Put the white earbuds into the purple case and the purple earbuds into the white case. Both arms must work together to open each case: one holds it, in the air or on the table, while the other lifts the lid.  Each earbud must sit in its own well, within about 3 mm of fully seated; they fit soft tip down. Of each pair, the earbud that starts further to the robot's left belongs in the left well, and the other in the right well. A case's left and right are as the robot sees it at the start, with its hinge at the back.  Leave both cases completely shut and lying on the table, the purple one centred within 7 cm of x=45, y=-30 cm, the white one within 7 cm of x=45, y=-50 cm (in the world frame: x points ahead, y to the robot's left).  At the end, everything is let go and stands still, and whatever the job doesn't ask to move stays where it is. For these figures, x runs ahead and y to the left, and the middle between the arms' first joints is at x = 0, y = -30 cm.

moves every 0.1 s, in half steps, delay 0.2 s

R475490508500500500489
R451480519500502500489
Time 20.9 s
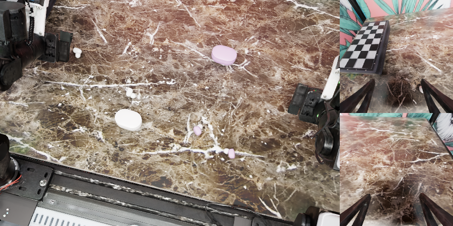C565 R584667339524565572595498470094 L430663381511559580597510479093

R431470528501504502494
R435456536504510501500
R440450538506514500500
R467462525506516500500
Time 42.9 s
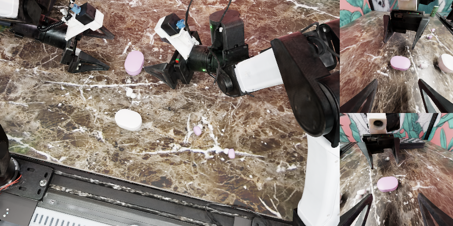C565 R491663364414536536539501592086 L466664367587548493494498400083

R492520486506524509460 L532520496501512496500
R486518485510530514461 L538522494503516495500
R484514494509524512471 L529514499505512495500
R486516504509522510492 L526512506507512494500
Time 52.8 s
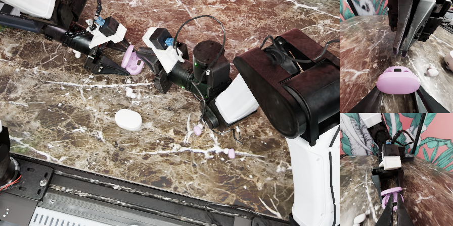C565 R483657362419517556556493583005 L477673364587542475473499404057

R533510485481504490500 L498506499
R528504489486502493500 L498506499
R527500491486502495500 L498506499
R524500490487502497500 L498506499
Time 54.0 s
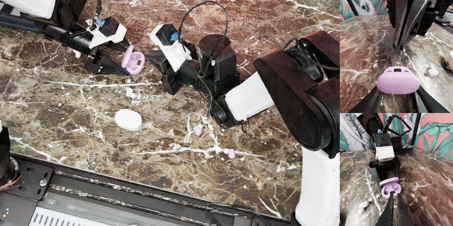C565 R488660361422528556558500581005 L477673364587542475473499404057

R512494491 L498506499
R512494491 L498506499
R512494491 L498506499
R512492491 L498506499
R511492493 L498506499
R507492496 L498506499
R505496497 L498506499
R503498495 L498506499
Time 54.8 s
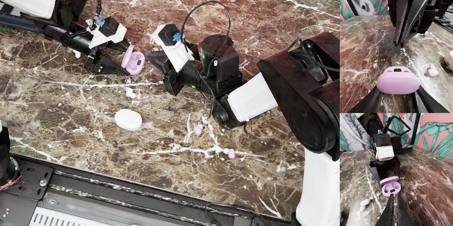C565 R489659360422528556558500581005 L477673364587542475473499404057

R503498497 L498506499
R503498497 L498506499
R503498497 L498506499
R503498497 L498506499
R503498497 L498506499
R503496497 L498506499
R501496498 L498506499
L498506499
L498506499
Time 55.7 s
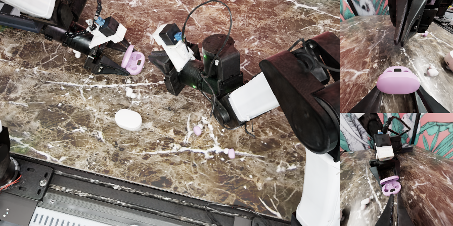C565 R489659360422529555558501582005 L477673364587542475473499404057

L498506499
L498506499
R498498492497508497540 L498506499
R496498485494516491540 L498506499
R492494477490530486540 L498506499
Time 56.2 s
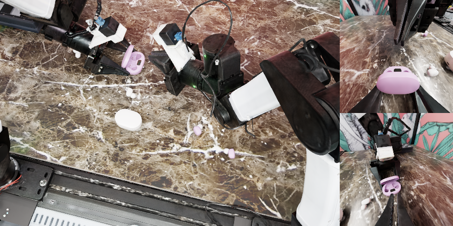C565 R489659360422529555558501581025 L477673364587542475473499404057

R486496471487538483537 L498506499
R489502468482546480527 L498506499
R499510471479554476509 L498506499
R507516471476558477500 L498506499
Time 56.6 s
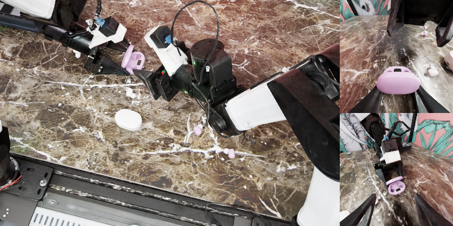C565 R485655354430535562567501575082 L477673364587542475473499404057

R509516471476560477500 L498506499
R509510471476560479500 L498506499
R506498474478560481500 L498506499
R505492472479562483500 L498506499
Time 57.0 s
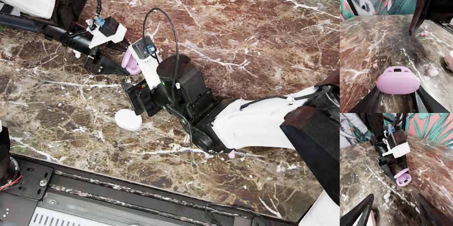C565 R482657345448550569581502559082 L477673364587542475473499404057

R508494467477562483500 L498506499
R511498462477562483500 L498506499
R514502459477560481500 L498506499
R516510457475560482500 L498506499
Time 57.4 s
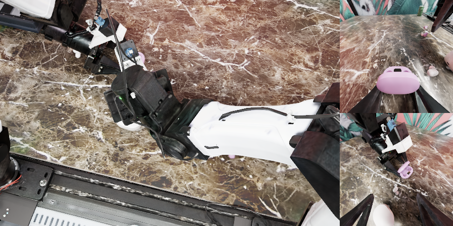C565 R478653338467561572592505538082 L477673364587542475473499404057

R517522454472560480500 L498506499
R522530449472558478500 L498506499
R524528448472558478500 L498506499
R524526448474556480500 L498506499
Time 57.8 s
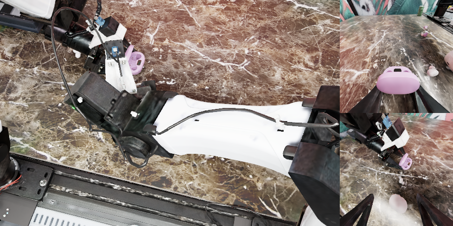C565 R474651332484572568599508514082 L477673364587542475473499404057

R524522450475554482500 L498506499
R526522450475554482500 L498506499
R524522448475552484500 L498506499
R523524453475544484500 L498506499
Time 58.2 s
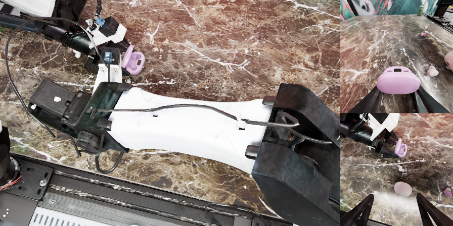C565 R472652325501581559599508488082 L477673364587542475473499404057

R526528456478536485500 L498506499
R529534470485524483500 L498506499
R527536483491514482500 L498506499
R522538490495506483500 L498506499
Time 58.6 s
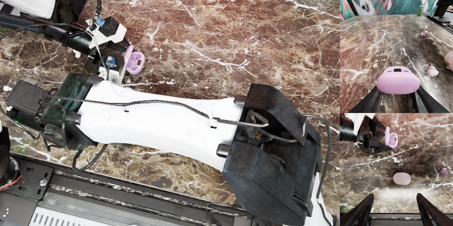C565 R472652320509587549595508468082 L477673364587542475473499404057

R517534495497502482500 L498506499
R516534498498500484500 L498506499
R516540500498498484500 L498506499
R516540500500498484500 L498506499
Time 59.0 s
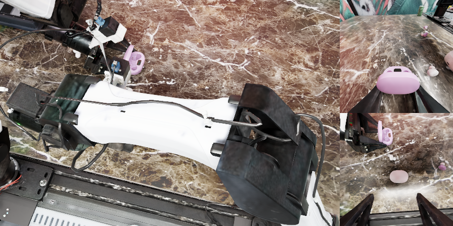C565 R472654320511588547594507465082 L477673364587542475473499404057

R518540499499498482500 L498506499
R518538499499498482500 L498506499
R518536499499498482500 L498506499
R518534497499498482500 L498506499
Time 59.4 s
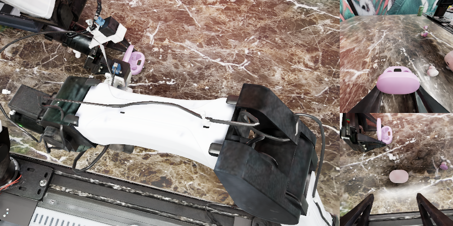C565 R472655320511588547594507465082 L477673364587542475473499404057

R518532497499498482500 L498506499
R520532497499498480500 L498506499
R520532497499498480500 L498506499
R520532497499498480500 L498506499
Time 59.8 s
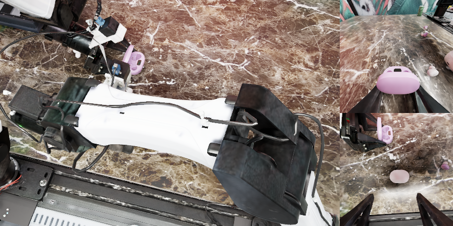C565 R472656320511588547594507465082 L477673364587542475473499404057

R518530497499498482500 L498506499
R518528497499498482500 L498506499
R518522499500498484500 L498506499
R516514500500498485500 L498506499
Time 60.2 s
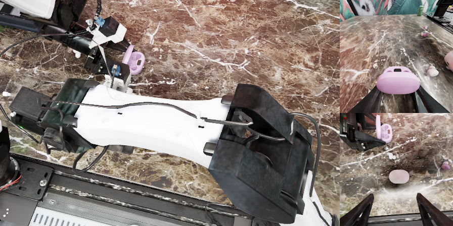C565 R472658319512588546594505465082 L477673364587542475473499404057

R516512500501498487500 L498506499
R516512500501498487500 L498506499
R516512500501498487500 L498506499
R516512500501498487500 L498506499
R516512500501498487500 L498506499
R516512498501498487500 L498506499
R515510500501498487500 L498506499
R511506501502498491500 L498506499
R509502504502498493500 L498506499
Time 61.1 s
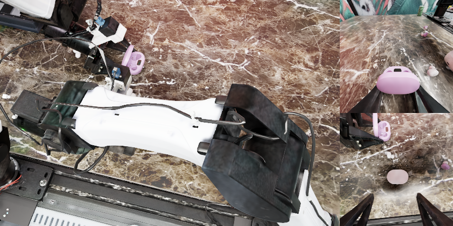C565 R473660319515588545594502465082 L477673364587542475473499404057

R507498504503498495500 L498506499
R507498504503498495500 L498506499
R505498503503498495500 L498506499
R505498503503498495500 L498506499
R505498503503498495500 L498506499
R505498505503498495500 L498506499
R508510514503498495500 L498506499
R512522524 L498506499
R515534533 L498506499
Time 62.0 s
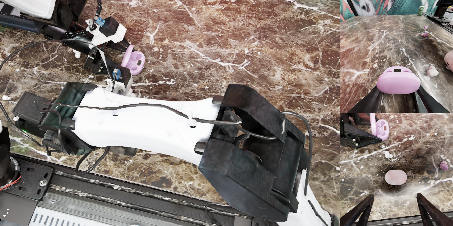C565 R474660319516588545594501466082 L477673364587542475473499404057

R513538542 L498506499
R507534542 L498506499
R500524533 L498506499
R496520526 L498506499
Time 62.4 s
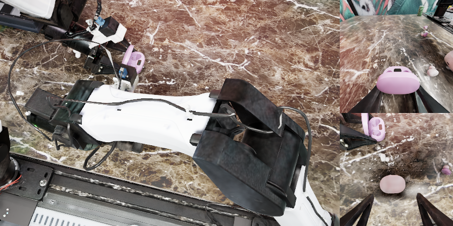C565 R477666323518588545594498465082 L477673364587542475473499404057

R495518520 L498506499
R497520519 L498506499
R499520519 L498506499
R498516517 L498506499
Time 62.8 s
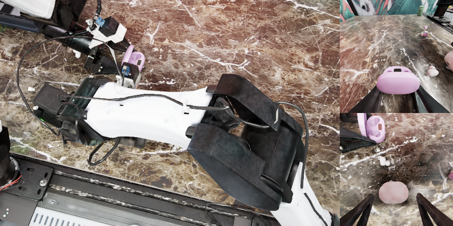C565 R477669326517588545594499466082 L477673364587542475473499404057

R498516515 L498506499
R499518513 L498506499
R499516511 L498506499
R499510511 L498506499
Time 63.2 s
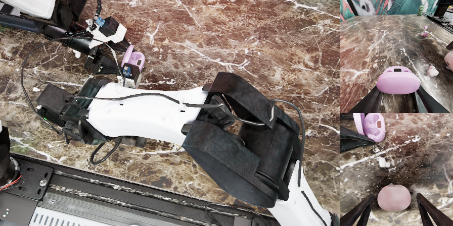C565 R477671327517588545594499466082 L477673364587542475473499404057

R498504509 L498506499
R498502509 L498506499
R500502508 L498506499
R500500508 L498506499
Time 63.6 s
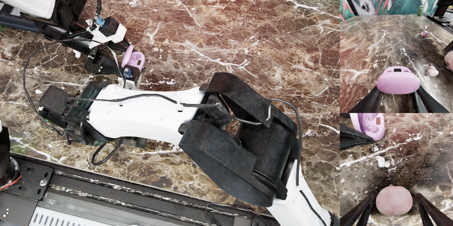C565 R477672327517588545594499466082 L478673364587542475473499404057

R500500508 L498506499
R500500508 L498506499
R500500508 L498506499
R500500508 L498506499
R500500508 L498506499
R500500506 L498506499
L498506499
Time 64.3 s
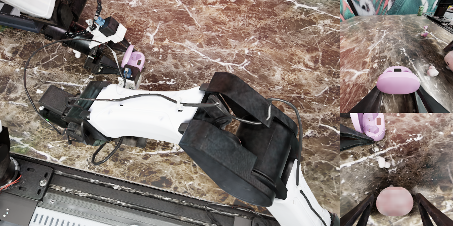C565 R477672327517587546594500466082 L477673364587542475473499404057

L498506499
L498506499
L498506499
R500500500500502500471 L498506499501498502536
R500500500500502500471 L498506499501498502536
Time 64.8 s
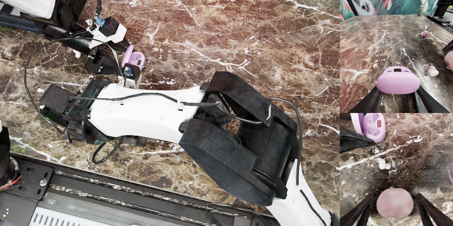C565 R477672328517587546594499466082 L477673364587542475473499404057

R498500501500502500485 L498506499501498502521
R498498501500502500495 L496506501
R498498501500502500495 L496506501
R498498501500502500495 L496506501
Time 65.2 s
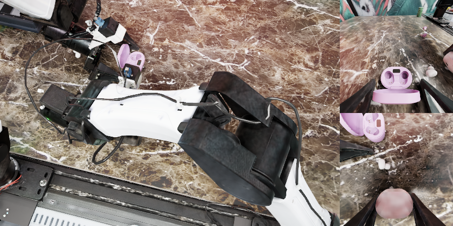C565 R478673328517587546594499466059 L478673364588541475473499404091

R498498501500502500505 L496506501
L496506501
R498486499 L496506501
R498472499 L497506503
R498450499 L497506503
R494430500 L497506503
R515432502501484504500 L497506503
R538442504502468506500 L497506503
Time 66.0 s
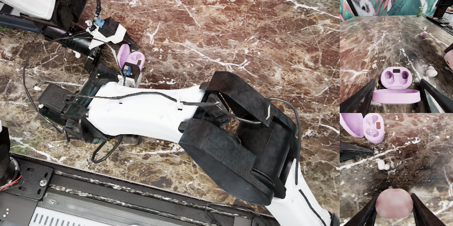C565 R478670328519587546594497466059 L478673364588541475473499404091

R561448505502454506500 L497506503
R557448512503448510500 L497506503
R541454516502442516500 L489494505
R537462515502438516500 L481482507
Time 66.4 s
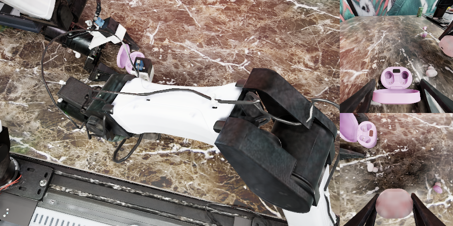C565 R491666328516587547598492481059 L478673364588541475473499404091

R539468515500434516500 L468460511
R539468515502432516500 L460440513
R537468515503430518500 L453422516
R535468514503428518500 L456404520507500496500
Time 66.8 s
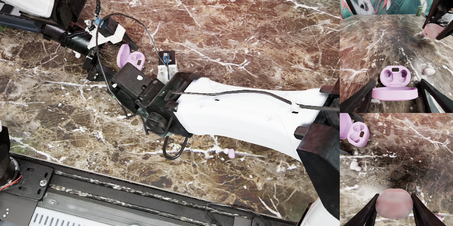C565 R505664329504588547600492506059 L474673363586544474473495404091

R526470512505432517500 L496394507512504491491
R517474510505436517500 L533394493512506491491
R510476508506440517500 L561398482512506491494
R491476506506454517500 L555418488510504489500
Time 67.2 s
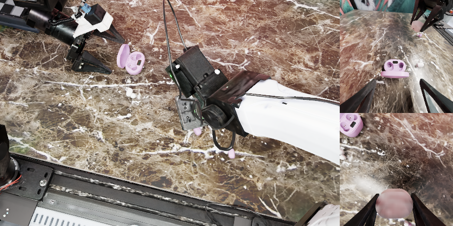C565 R518663331492590544595494530059 L470664365584548474473494404084

R493474506509456518500 L558428491508502490500
R500474508509454518500 L562436492506500492500
R517476508507452519500 L575432487508500492500
R521478509508450516500 L590428481512504489500
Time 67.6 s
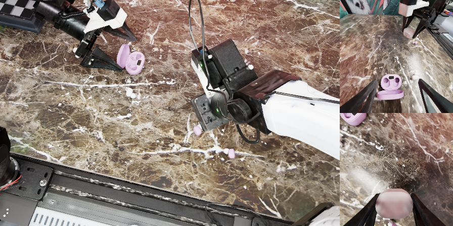C565 R524664331484590540589496546059 L478658360581550470470492405083

R514480505508446516500 L592430482512502489500
R513484501508444516500 L592436486510502489500
R498480499506454517500 L565442497509498487500
R497484497506454517500 L568442501512500484500
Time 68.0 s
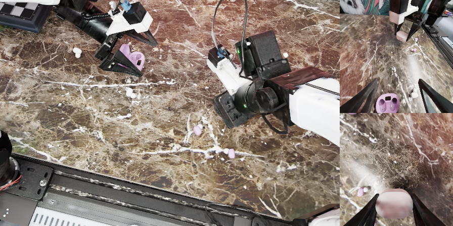C565 R533664334477590536580497560059 L491655354578553466466491407083

R501488496506452517500 L579440500514500484500
R512492499505450517500 L594440494516502483500
R516496500504450515500 L606446487516506483500
R509492502506446515500 L606454493514506482500
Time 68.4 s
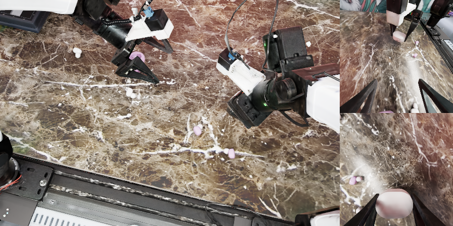C565 R540666334471590531570498571059 L500656349575556465465489407083

R503484510509446518500 L599466499512504482500
R493478512511456518500 L576470505510502483500
R488480509511462518500 L566470506510502483500
R485480506509466518500 L562464509511502480500
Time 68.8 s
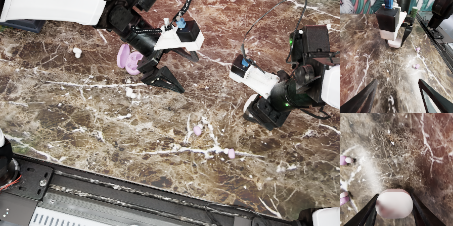C565 R547669333466591523556500583059 L512657344573558464462490408083

R487480507509470518500 L564464508511504479500
R486478510509476518500 L558462508511504479500
R479484507509482518500 L548462510511504479500
R473488509509486518500 L543460514510504477500
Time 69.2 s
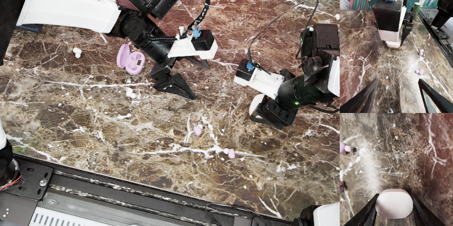C565 R549670333463591519546500589059 L517660343571560464462490408083

R473492509506490517500 L541460514510504477500
R473490509506494517500 L538458513509504477500
R473492509506494517500 L538458511509504477500
R473494509508496516500 L540458510510504475500
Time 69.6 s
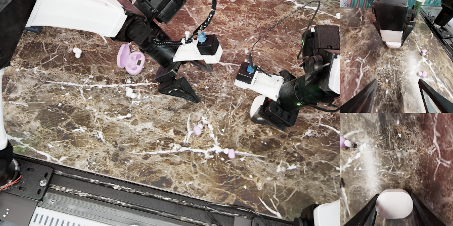C565 R549672333462591517542501591059 L519663343571561465463490408083

R475494507506496517500 L538456511510504475500
R474496503506496517500 L536458509508504475500
R475498500505496517500 L531460508509506477500
R475498498502496516500 L529460507507506478500
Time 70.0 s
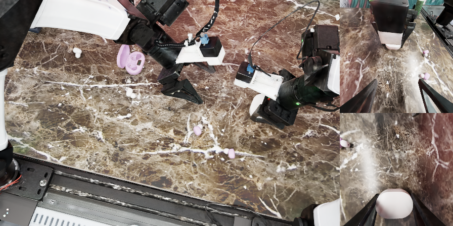C565 R549672334461590519542499591059 L520663343572560466463492408083

R476498496502496514500 L529458507507506480500
R478498495502496514500 L529454507507506480500
R478498495502496514500 L527452508507506478500
R478498495502496514500 L527452508507506478500
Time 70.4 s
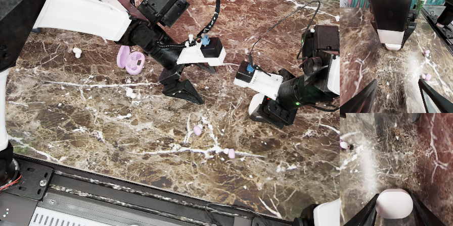C565 R548672335460590520542499591059 L521664343572560466463492408083

R478498495502496514500 L527452508507506478500
R478498495502496514500 L527452509507506478500
R480498495499496513500 L527452509507506478500
R484498494498496509500 L527452508507506478500
R488498493498498507500 L527452509507506478500
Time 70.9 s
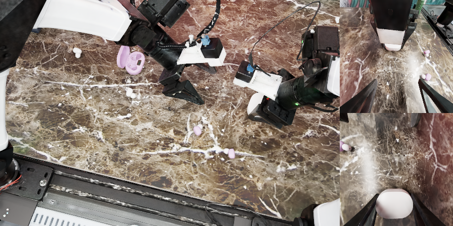C565 R547672335457588521541499591059 L521664343572560466463491408083

R492498494 L527452509507506478500
R492498494 L527452509507506478500
R492498494 L527452509507506478500
R494498493 L527450509507506478500
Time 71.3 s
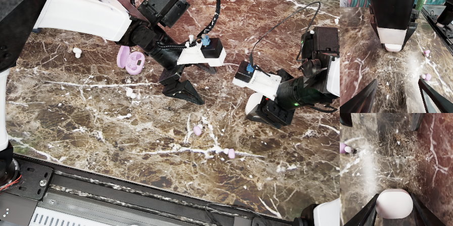C565 R547672335456587521541499591059 L521664343572561465463491408083

R494498493 L525454508507506480500
R492498494 L519460503506506482500
R494498493 L514466498502506485500
R494498493 L512468499502504485500
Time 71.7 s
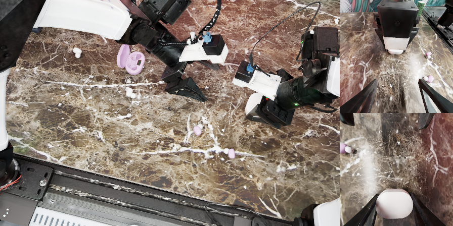C565 R546672335456587521541499591059 L523662344574559467462495407083

R494498493 L512468497501504487500
R494498493 L512470497501506487500
R494498493 L509470496501506487500
R494498493 L509470496501506487500
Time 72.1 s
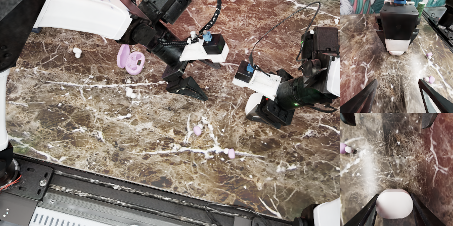C565 R546672335456587521541499591059 L523662344574558467462496407083

R494498493 L509470496501506487500
R495498495 L509470496501506487500
R497498497 L509470496501506487500
R497498497 L510472497501504489500
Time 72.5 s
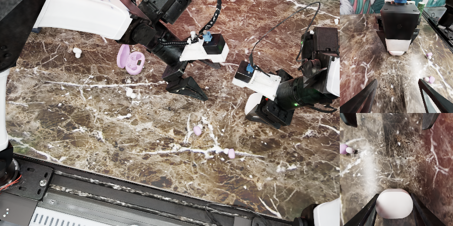C565 R546672335455587520541500591059 L523662344574558467462496408083

R497498497498500501528 L508476500502502491500
R497498497498500501528 L506480500502502493500
R498496499500500500516 L504482501
R499494502 L502484501
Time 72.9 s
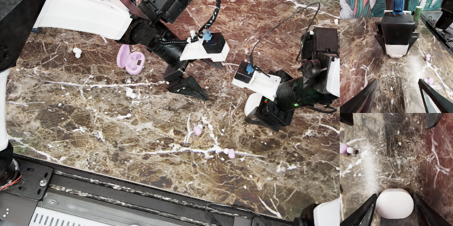C565 R546673334455587519541501591086 L524660344576556465461496408083

R499494504 L502484501
R500492506 L502484501
R500480506 L489480505504492501500
R500470506 L473476509505482505500
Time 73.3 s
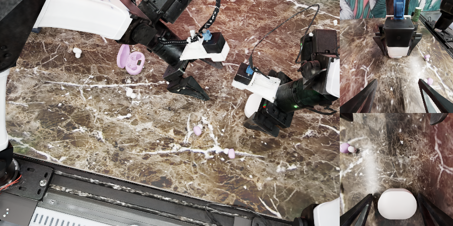C565 R546673334455587518541502591086 L524660344576555465460496408083

R500450508 L446472514509470512500
R499432513 L421478523510458522500
R503428518513506511500 L411484529509452527500
R505434517520512522500 L400494538508446531500
R505452513518514522500 L418510534503456528500
